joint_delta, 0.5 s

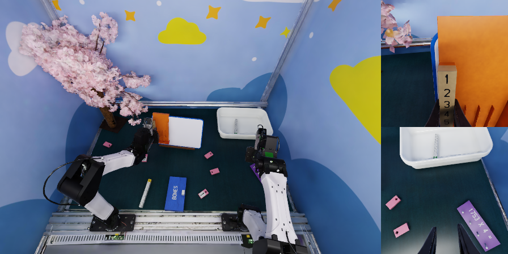R joints -11 54 54 -49 1 0, 264 -360 212, 65 -14 -75, -21 -98 0, 25. L joints -25 95 46 27 -16 -6, 447 153 156, 93 -12 -34, -13 -99 0, 16. Camera -135 -51 894, 63 -1 -78, 0 -100 1

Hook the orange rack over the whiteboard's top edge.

R500500500500500500501 L498500496500500500484
